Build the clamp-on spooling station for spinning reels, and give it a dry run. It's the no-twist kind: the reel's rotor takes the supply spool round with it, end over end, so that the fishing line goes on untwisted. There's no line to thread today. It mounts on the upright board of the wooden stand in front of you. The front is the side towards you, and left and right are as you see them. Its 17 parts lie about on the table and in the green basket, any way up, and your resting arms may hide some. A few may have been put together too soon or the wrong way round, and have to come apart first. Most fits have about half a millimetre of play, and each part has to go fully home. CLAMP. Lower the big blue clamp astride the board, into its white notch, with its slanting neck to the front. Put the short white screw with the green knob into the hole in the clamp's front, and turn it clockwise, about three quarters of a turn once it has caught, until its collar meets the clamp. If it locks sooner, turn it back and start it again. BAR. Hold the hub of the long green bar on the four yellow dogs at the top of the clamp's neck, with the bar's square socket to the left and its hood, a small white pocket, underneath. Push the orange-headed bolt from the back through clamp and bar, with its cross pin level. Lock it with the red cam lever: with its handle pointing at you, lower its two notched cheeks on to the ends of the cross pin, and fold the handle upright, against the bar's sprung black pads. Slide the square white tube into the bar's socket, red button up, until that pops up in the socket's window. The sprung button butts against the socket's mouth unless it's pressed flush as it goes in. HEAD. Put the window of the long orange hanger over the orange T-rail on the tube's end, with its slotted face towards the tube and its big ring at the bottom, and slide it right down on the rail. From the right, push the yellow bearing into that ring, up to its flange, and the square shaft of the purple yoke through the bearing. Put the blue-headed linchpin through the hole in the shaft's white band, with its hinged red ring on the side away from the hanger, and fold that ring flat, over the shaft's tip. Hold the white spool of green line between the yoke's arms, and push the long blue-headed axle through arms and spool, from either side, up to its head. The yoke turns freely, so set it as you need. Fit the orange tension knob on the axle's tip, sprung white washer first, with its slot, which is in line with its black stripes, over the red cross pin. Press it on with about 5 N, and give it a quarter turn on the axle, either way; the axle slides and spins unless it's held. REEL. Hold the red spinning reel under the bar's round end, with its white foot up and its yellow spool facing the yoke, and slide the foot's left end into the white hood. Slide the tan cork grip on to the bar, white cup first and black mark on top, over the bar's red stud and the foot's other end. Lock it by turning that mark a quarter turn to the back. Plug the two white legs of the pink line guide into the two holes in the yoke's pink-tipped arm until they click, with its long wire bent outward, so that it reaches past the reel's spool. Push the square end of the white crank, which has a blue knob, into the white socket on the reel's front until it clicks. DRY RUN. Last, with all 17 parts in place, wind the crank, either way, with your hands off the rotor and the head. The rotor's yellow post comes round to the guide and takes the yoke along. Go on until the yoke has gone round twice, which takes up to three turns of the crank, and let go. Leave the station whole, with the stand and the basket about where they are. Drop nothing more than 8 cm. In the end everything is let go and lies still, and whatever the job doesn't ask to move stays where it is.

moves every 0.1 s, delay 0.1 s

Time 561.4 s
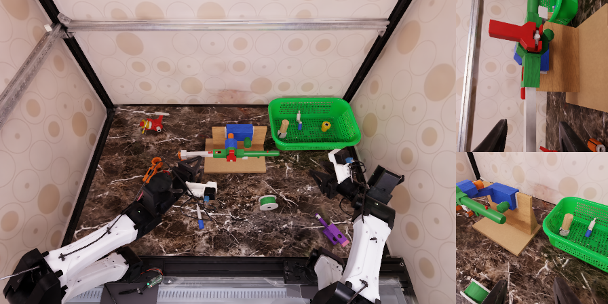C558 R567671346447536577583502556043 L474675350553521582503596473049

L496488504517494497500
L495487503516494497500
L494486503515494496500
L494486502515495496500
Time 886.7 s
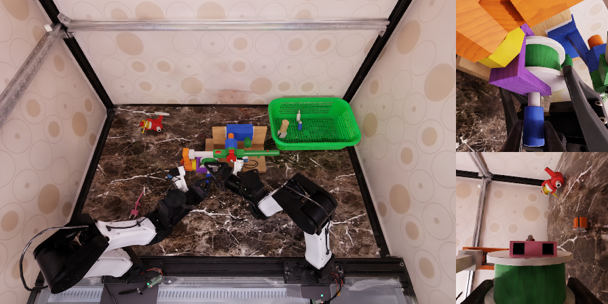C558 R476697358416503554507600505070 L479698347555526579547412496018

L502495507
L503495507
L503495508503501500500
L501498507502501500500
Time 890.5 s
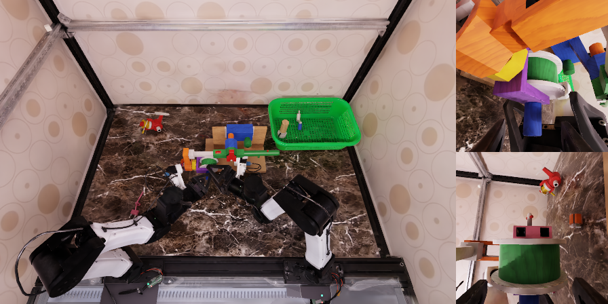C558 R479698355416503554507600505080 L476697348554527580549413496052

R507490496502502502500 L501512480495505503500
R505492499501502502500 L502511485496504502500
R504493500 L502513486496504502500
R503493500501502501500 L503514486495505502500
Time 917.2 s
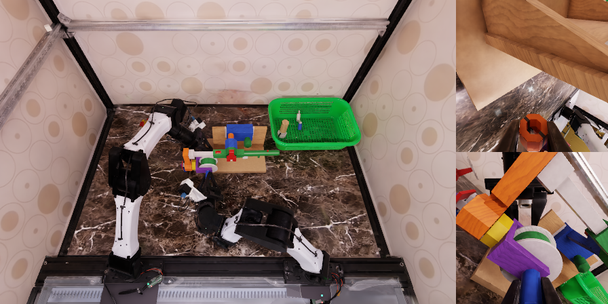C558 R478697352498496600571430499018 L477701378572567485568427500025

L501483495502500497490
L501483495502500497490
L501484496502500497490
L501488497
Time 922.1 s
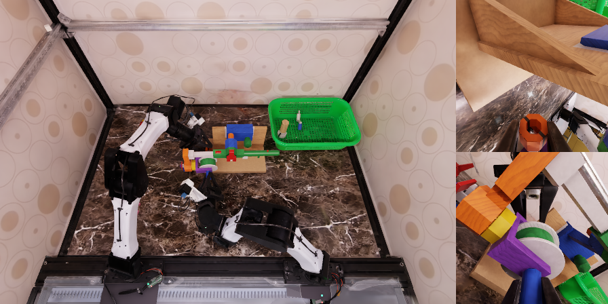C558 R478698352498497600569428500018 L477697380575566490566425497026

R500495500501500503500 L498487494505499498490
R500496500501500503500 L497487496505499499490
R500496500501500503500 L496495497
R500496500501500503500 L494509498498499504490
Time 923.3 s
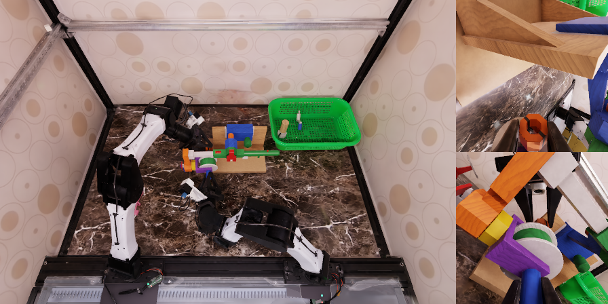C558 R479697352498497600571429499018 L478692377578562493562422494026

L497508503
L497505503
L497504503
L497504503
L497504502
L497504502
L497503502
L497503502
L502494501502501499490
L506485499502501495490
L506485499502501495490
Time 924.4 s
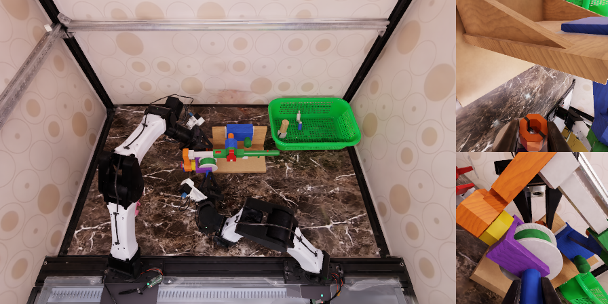C558 R478697352498497600571429499017 L478693377578562492562422495025

L505486499502501495490
L505486499503501495490
L505486499503501495490
L504489500502501496490
L503492500501501497490
L502495500501501498490
L501498500501500499490
L500500500500500500490
L500501500
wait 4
L504491502500501497490
L508480504500502495490
L506484505500500497490
L503489506501499500490
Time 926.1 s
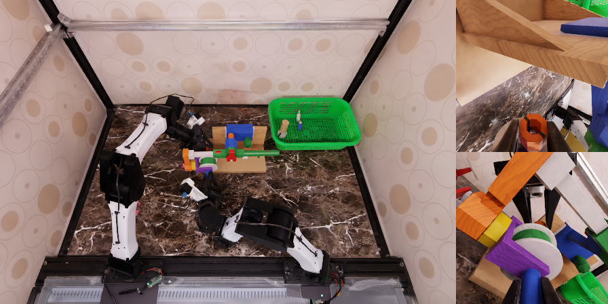C558 R479697352498496600572430499017 L478692377577562490563422497025

R498501499 L501494504502498501490
R498501499 L500498504502498502490
R498501499 L499501504502499502490
R498501499 L498503503502499502490
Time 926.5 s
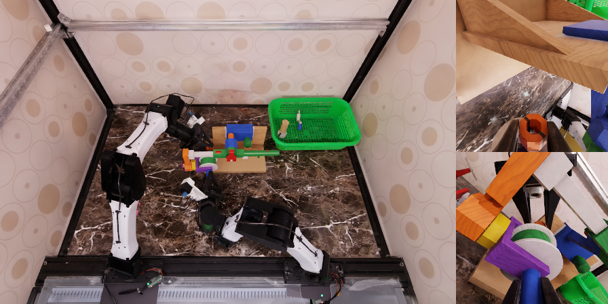C558 R479697353498496600572430499017 L478692378576564490564423500026

L497505503502499503490
L495508503502499503490
L494509503502499504490
L493510503502499504490
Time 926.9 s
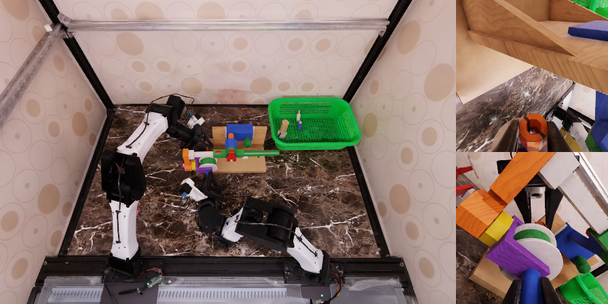C558 R478698352497497600570429499017 L478693377576564490565424500026

R500498500 L493509503503499505490
L493509504503499505490
L493507504503499505490
R501498501 L493507504503499505490
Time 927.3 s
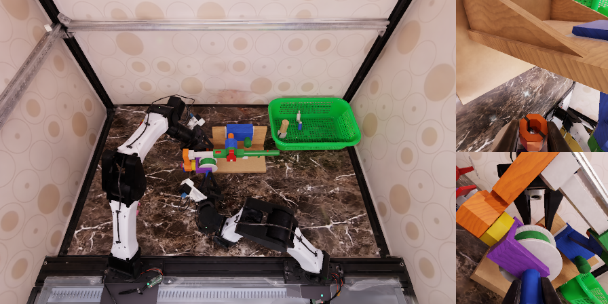C558 R478698352497497600570429500017 L478694377576564490565424501025

L493507504503499505490
L493507504503499505490
L493507504503499505490
L493507504503499505490
L493507504503499505490
L493507504503499505490
L493507504503499505490
L492507504503499505490
L500495500502500500490
L507484495502501495490
L506485496502501495490
L506485496502501496490
L504485496502501497490
L504486496502501497490
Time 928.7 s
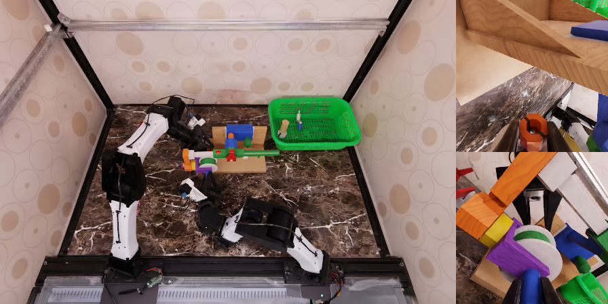C558 R478697352497496600571430499017 L479694377577564490564423501025

L503489497502501498490
L502492498
L501494498501501499490
L500497499501501500490
L499500500500500501490
L498502501
L498502501
L498502501
L498502500
L498502500
L498502500
L498502501
L498501500
L498501500
L498501500
L498501500
L498501500
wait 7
L505489501500501497490
L510477501499502494490
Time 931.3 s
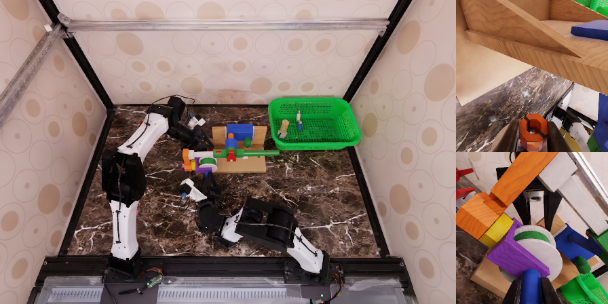C558 R478697352497496600571430500017 L478694377576564490564424501025

L508480502500502495490
R501502499 L506484502501502496490
R501503499 L505489502502502496490
R501503499 L505491503502502496490
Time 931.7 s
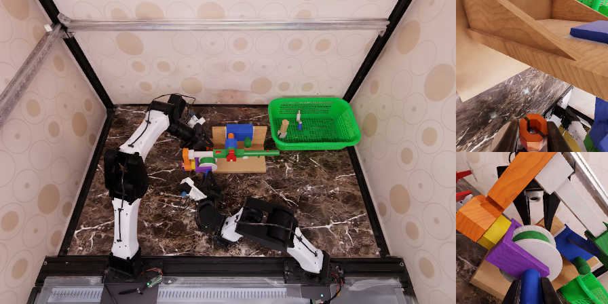C558 R478696353497496600572431499018 L478693378575565487566425502026

R501503499 L503497503502501498490
R501503499 L501501503502500499490
R501503499 L500504503
R501503499 L499506503502500500490
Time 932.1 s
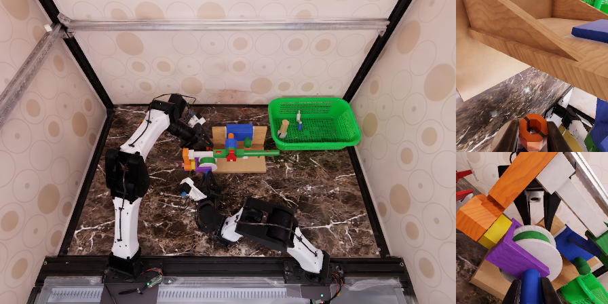C558 R478697353497496600572430499018 L478693378574566487566425502025

R501502499 L498508503502500501490
L496508503502499502490
L495511503502499503490
L494512503502499504490
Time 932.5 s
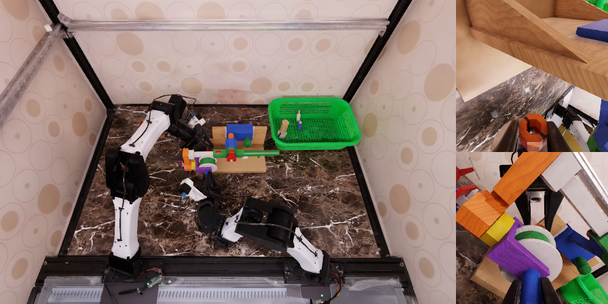C558 R478697352497497600570429500018 L478694378574565486566425502025

L494511503502499504490
L494511503502499504490
L494511503502499504490
L494511503502499504490
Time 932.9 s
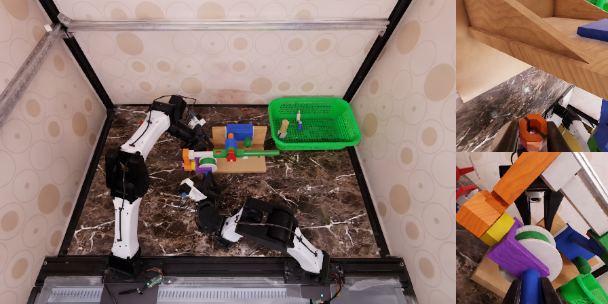C558 R478698352497497600570429500018 L478695377575565486566425502025

L494511503502499504490
L494511503502499504490
L494511503502499504490
L494511503502499505490
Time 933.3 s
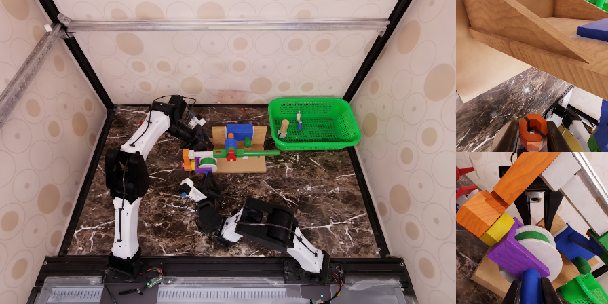C558 R478697352497497600570429500018 L478695377575565486566425502025

L503493499502500498490
L513475494502502491490
L513476495502502491490
L512477495502502492490
L511479495502501493490
L510480495502501493490
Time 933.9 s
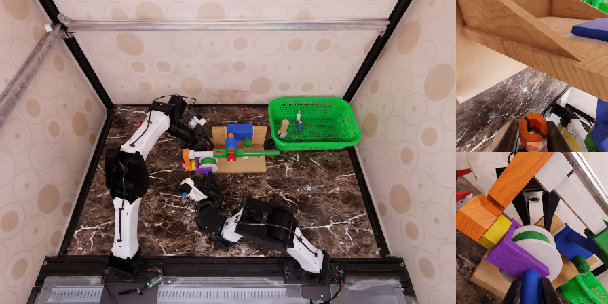C558 R478697352498496600572430499018 L479694377576563486564423502025

L507485497502501495490
L505489498501501497490
L503493498
L502495499501500499490
R499502500 L501498500
L500501500500500501490
L498503501
L497505501500500502490
L498505501
L498504501
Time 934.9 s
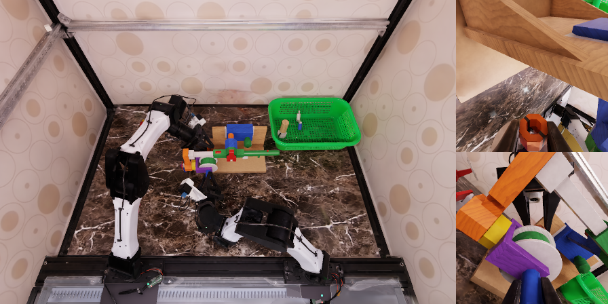C558 R478697352497496600572430499018 L479694377576564486565424502025

L499504501
L499504501
L499503501
L499503501
L499503501
L499503501
L499503501
L499503501
L499502501
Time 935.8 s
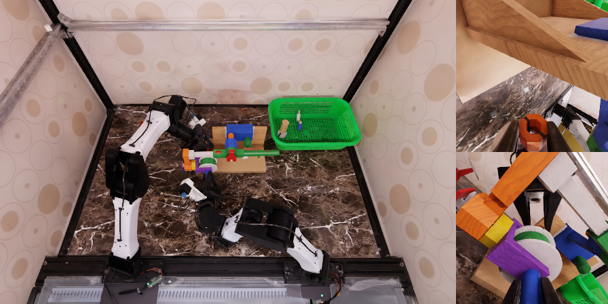C558 R478697352497496600571430500018 L478694377575564486565424502025

L499502501
L499502501
L509489499499500499490
L518476498499501497490
L516476506501501497490
L514477513505500494490
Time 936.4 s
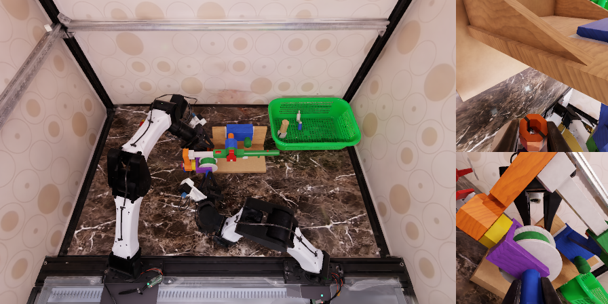C558 R478697352498496600572431499018 L479694379573567486568427501025

L508487509502500493490
R498503500 L506494500498500492490
R497503500 L505496497498501493490
R498503500 L506495494498501494490
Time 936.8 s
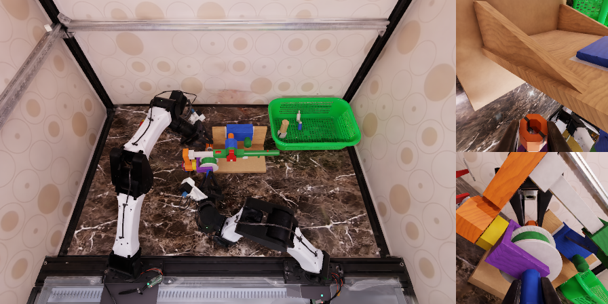C558 R479696352499496600573431498018 L477696383572569489569428501026

R498503500 L508494492498502495490
R498503500 L509494491498502495490
R498502500 L510492491498502494490
R499502500 L509492491498501494490
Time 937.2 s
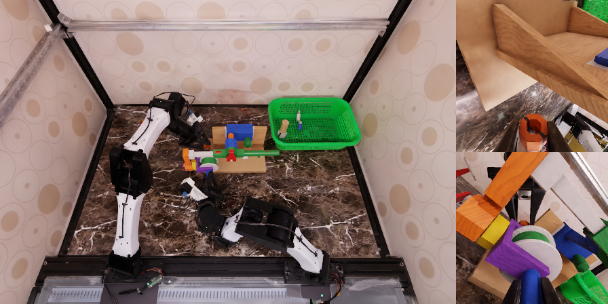C558 R479697352499496600572431498018 L474699384569572489572431501026

L509492491498501494490
L509491492498501494490
L512486492499501493490
L514483492499501492490
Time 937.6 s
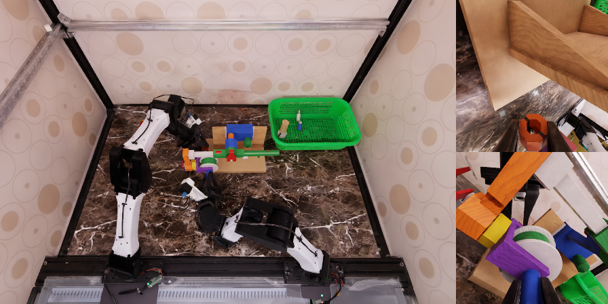C558 R479697352498496600571430499018 L472702383567574488574433503026

L515482492499502492490
L516481492499502491490
L517480493500502491490
L517480493500501491490
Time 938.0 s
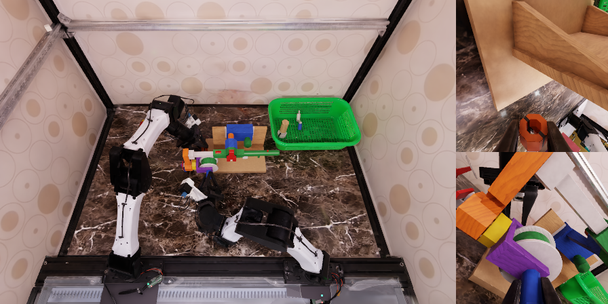C558 R479697352498496600571430499018 L472703383566574489575434502026

L516480493500501491490
L514481494499501491490
L512481494500501492490
L509482496500500494490
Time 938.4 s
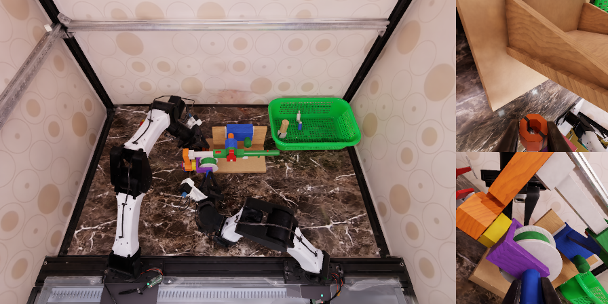C558 R478697352498496600571430499018 L474702382569572487572431503025

L505485498501500496490
L502491499
L500498500
L499502501
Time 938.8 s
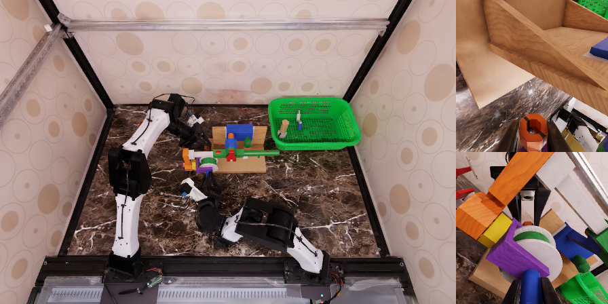C558 R478697352498496600571430499018 L476698382572568488569428502026

L499503501
L499503501
L499502501
L499503501
L499502501
L499502501
L499502501
L499502501
L499503500
L499503500
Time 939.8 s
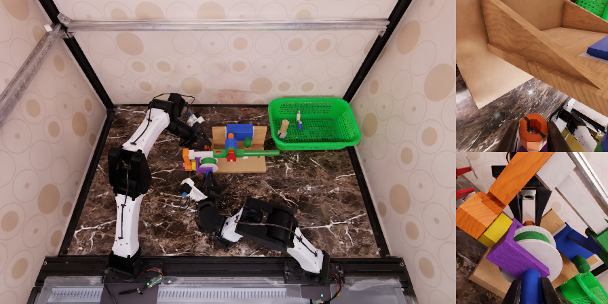C558 R478697352498496600571430499018 L476697382572568488569427502026

L499504500
L499504500
L500504500
L500504500
L502503499
L505502497
L506502496501500501490
L504501495
L501498495
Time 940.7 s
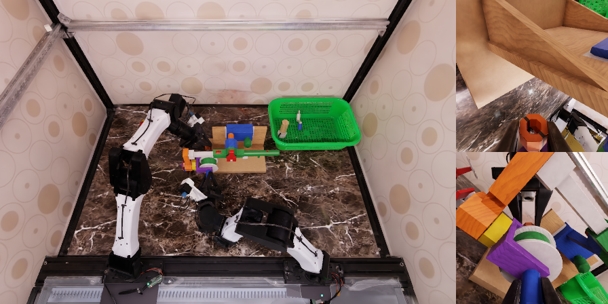C558 R478697352498496600571430499018 L476698381571569487570428502026

L499493497
L499490498503500499490
L500490498503500498490
L500488499503500498490
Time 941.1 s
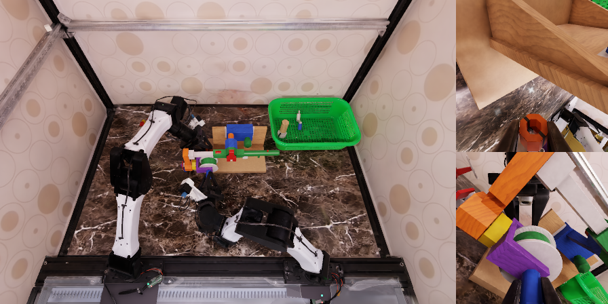C558 R478697352498496600571430499018 L476700380571569486570429503026

L500488499503500498490
L501487498503500498490
L501488498503500498490
L501491499
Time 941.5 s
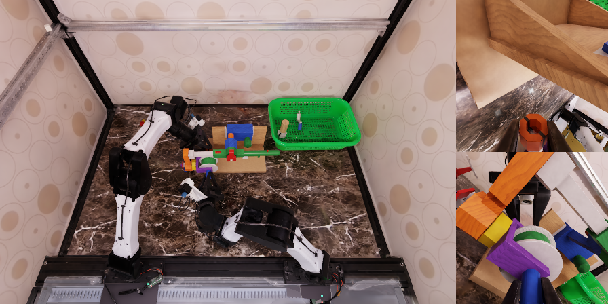C558 R478697352498496600571430499018 L476698380571569487570429502026

L501496500
hold
L501503500
hold
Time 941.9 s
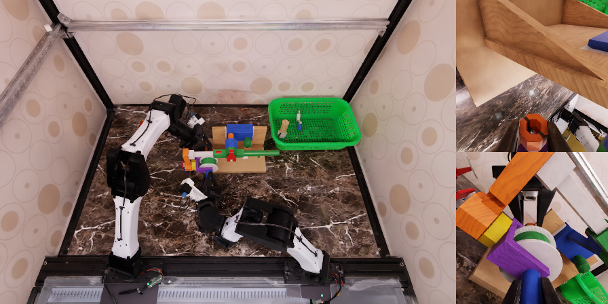C558 R478697352498496600571430499018 L476697380572569488569428501026

hold
hold
hold
L501502500
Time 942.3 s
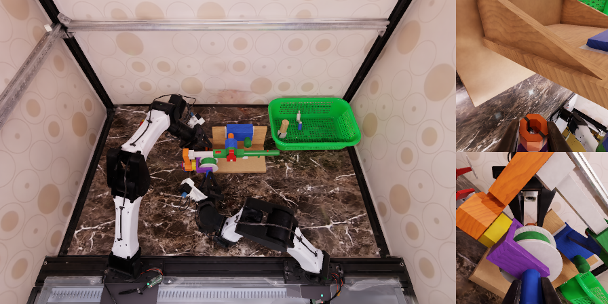C558 R478697352498496600571430499018 L477697380572568488569428501026

L501502499501500500490
L501502498
L500501496
L499496496
L498493496
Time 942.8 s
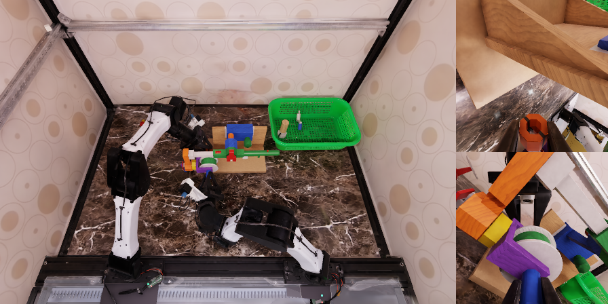C558 R478697352498496600571430499018 L477699380572568488569428501026

L499492497
L499492497
L499493497
L499494497
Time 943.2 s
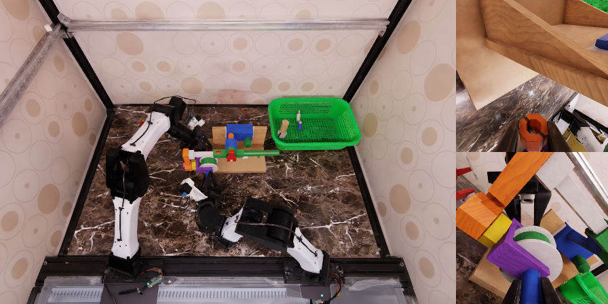C558 R478697352498496600571430499018 L477699380572568489569427500026

L499494497
L499494497
L499496497
L499499498
L499502499
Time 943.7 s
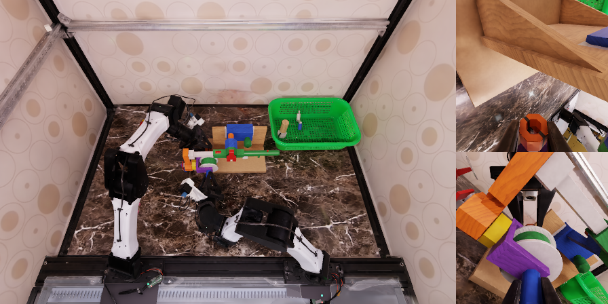C558 R478697352498496600571430499018 L476697379573568490568427499026

L500502500
L500502500
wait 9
L501502499
L501502499501500501490
L501502498
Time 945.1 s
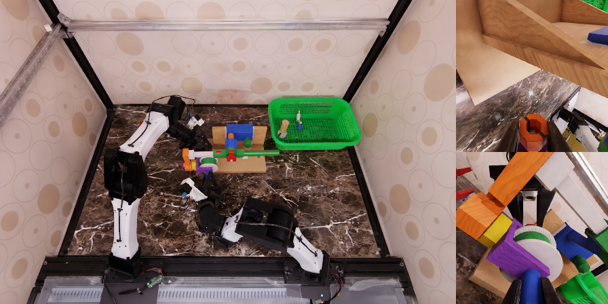C558 R478697352498496600571430499018 L476697379572568489569427500026

L501501497
L501498497
L501498496
L501498494
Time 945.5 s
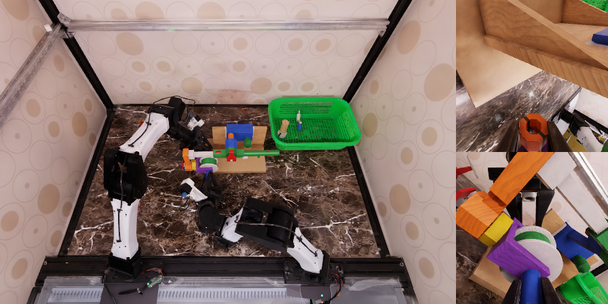C558 R479697352498497600571429499018 L476698379573568490568427500026

L501498493
L501498492
L501498491
L501498492
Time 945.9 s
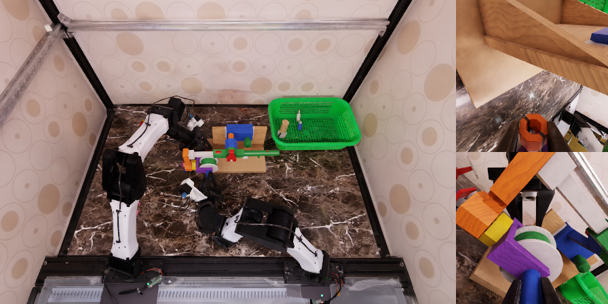C558 R478697352498497600571429499018 L476698378573568492568427499025

L502498492
L502498492
L502498492
L502498492
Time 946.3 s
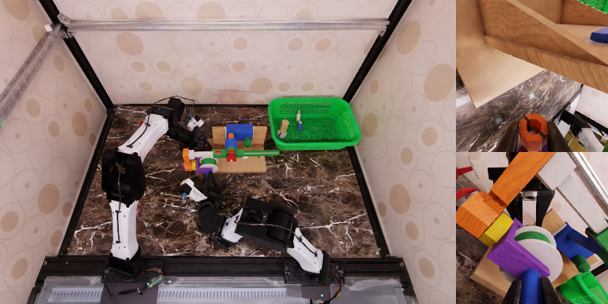C558 R478697352498497600571429499018 L476698378573568492569427499025

L501498493
L501498494
L501498494497501500490
L501498495497501499490
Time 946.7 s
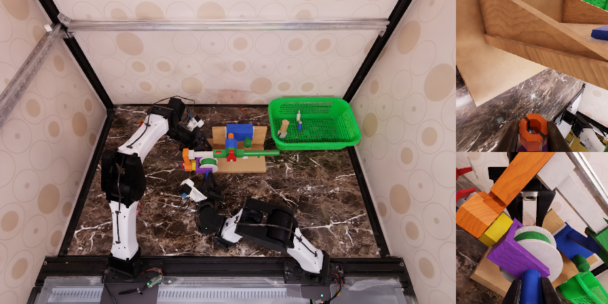C558 R478697352498497600571430499017 L476698377572569492569428499025

L500500500500500500490
L500500500
hold
hold
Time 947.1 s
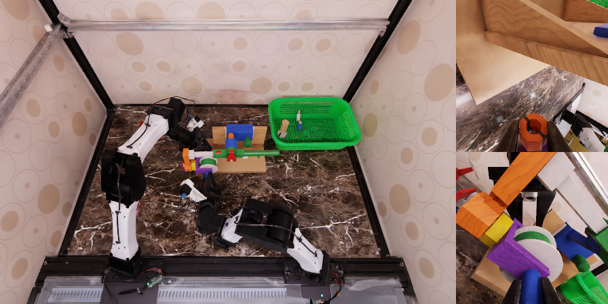C558 R478697351498497600571430499018 L476698377571569491570428499025

hold
hold
L499497507502501500490
L499495513505501499490
L499494514505501499490
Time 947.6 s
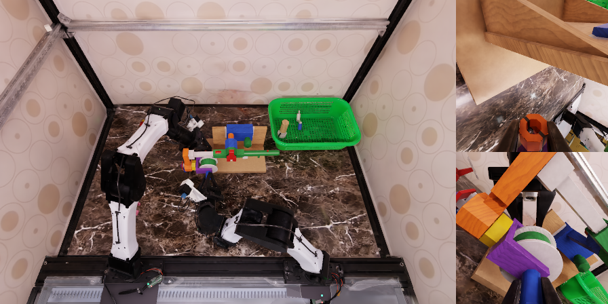C558 R478697351497496600572430499018 L476696378571570492570428498026

L499498514504501499490
L500500515504501499490
R500502500 L501501515503500498490
R500502499 L501503514503500498490
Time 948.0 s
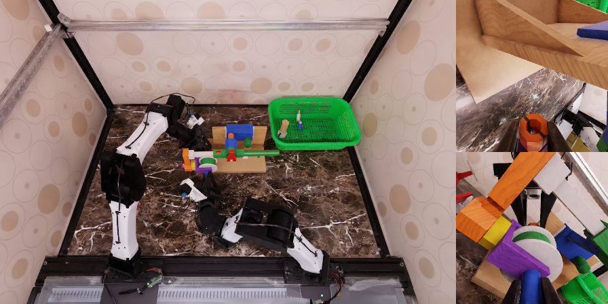C558 R478696352497496600572431499018 L476694378571570493570429496026

R500503499 L501504511501500498490
R500503499 L501505508500500498490
R500503499 L501506505499500499490
R500502499 L501507502497500499490
